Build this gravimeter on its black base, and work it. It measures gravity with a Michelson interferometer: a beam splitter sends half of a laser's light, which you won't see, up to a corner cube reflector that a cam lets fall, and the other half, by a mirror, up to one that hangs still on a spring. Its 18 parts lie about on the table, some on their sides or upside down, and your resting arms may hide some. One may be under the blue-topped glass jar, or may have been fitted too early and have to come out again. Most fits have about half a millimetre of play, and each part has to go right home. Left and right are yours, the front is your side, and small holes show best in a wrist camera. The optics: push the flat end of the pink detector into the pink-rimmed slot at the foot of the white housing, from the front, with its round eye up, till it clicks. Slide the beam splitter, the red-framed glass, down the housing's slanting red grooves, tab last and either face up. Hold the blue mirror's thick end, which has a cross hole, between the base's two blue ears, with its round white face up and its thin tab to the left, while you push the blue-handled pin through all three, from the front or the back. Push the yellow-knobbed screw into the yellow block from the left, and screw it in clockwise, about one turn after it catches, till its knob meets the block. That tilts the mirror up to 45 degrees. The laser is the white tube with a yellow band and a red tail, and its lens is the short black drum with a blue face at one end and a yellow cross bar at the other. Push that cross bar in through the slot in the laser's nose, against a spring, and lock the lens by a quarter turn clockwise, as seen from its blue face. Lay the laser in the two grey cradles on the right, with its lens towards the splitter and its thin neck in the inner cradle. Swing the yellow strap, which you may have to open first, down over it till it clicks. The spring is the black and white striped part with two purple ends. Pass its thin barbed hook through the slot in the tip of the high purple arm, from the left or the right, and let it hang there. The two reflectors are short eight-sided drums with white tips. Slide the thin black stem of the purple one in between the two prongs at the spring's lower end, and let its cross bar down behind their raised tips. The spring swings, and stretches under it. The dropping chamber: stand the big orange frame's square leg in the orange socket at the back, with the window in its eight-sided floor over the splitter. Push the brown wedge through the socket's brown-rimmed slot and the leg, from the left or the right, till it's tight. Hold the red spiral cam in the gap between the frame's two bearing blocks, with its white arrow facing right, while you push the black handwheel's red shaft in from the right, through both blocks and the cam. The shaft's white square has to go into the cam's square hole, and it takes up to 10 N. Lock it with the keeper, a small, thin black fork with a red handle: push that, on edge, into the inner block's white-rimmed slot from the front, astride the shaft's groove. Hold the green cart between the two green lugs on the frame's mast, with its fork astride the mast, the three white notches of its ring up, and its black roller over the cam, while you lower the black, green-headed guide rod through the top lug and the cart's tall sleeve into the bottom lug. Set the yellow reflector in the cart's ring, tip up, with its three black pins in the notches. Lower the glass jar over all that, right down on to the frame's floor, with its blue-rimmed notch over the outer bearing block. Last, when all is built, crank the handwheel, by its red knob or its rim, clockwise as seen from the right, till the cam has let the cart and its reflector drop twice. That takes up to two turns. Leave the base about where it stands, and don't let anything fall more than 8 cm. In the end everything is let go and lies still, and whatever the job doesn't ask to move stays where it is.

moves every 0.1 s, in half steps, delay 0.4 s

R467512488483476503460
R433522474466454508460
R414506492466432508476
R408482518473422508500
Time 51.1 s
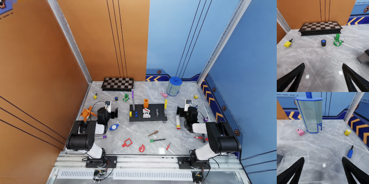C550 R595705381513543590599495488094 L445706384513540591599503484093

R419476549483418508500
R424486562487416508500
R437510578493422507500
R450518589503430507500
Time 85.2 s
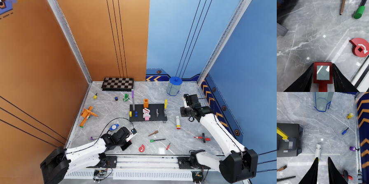C550 R582684358510584553599486503023 L483719319541587527555500416044

R453468451508444445500 L591406547468490462490
R457464456512444443500 L603394558471492457490
R459460460518444442500 L607390563473494455490
R457452466522446442500 L601394565477494455490
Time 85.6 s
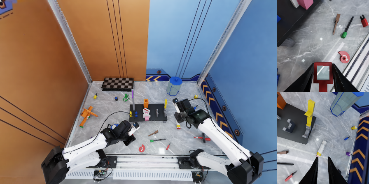C550 R570680350508582556588468535023 L491707323549584522558488419044

R454448471526446443500 L594396568479496457490
R448446477531448444500 L580408564486496464490
R444450479534450443500 L571420560489498471490
R438452477540452445500 L545444537495500479490
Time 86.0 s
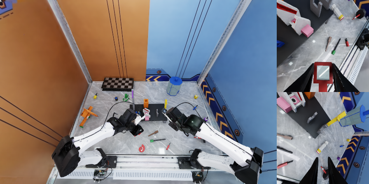C550 R559679341508578562559446561023 L506694332561578514559467426044

R432450479542452449500 L524460521496500485490
R425450476544454453500 L509474508498502489490
R416450477546458456500 L506476509499502490490
R403456473547460462500 L506476509501502491490
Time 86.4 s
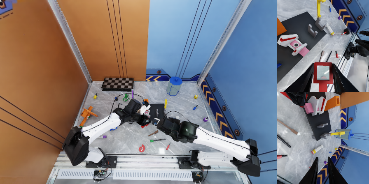C550 R548675334505568573519428567023 L518684342571569511556454431044

R392464471548462468500 L506476509501502491490
R386480472543468476500 L506478509502502494490
R384494475537474481500 L507482507
R406512492528486487500 L504492505
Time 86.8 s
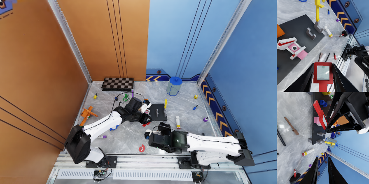C550 R535673328498555584481418553023 L519682343573568510555451432044

R427522508521496487500
R458508513515500496500 L498506499
R474490509512502501500 L498504499
R486474507510502507500
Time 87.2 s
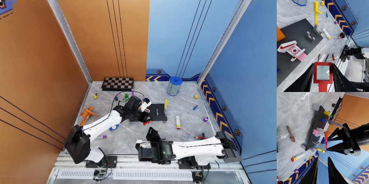C550 R518676323490542590457417534023 L520679344575565510553449432044

R491472506510502507500
R493474507509502504500
R494476506509502504500
R495480504508502503500
